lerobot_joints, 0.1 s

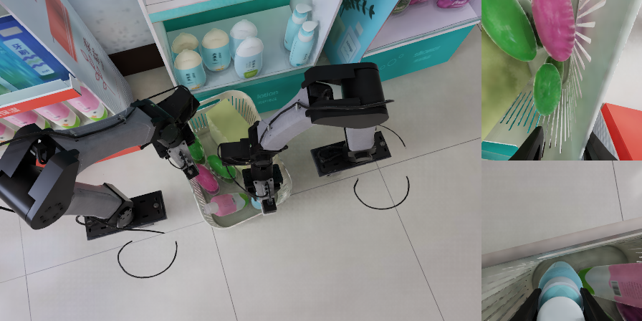R joints 79 109 44 -27 -31 -96, -43 -53 -35, -52 6 -85, 10 99 1, 40. L joints -54 84 41 -40 -1 111, 148 136 23, 8 -6 -99, -26 96 -8, 39. Camera -153 43 854, 25 -7 -97, -27 -96 0
{"right_j1.pos": 79.0, "right_j2.pos": 108.5, "right_j3.pos": 44.2, "right_j4.pos": -27.4, "right_j5.pos": -30.6, "right_j6.pos": -96.3, "right_grip.pos": 43, "left_j1.pos": -53.8, "left_j2.pos": 84.2, "left_j3.pos": 40.7, "left_j4.pos": -40.0, "left_j5.pos": -1.1, "left_j6.pos": 111.3, "left_grip.pos": 43}

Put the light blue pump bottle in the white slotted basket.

{"right_j1.pos": 78.6, "right_j2.pos": 110.5, "right_j3.pos": 44.4, "right_j4.pos": -26.2, "right_j5.pos": -30.9, "right_j6.pos": -96.2, "right_grip.pos": 29, "left_j1.pos": -53.9, "left_j2.pos": 84.3, "left_j3.pos": 39.5, "left_j4.pos": -41.6, "left_j5.pos": 1.7, "left_j6.pos": 112.0, "left_grip.pos": 43}
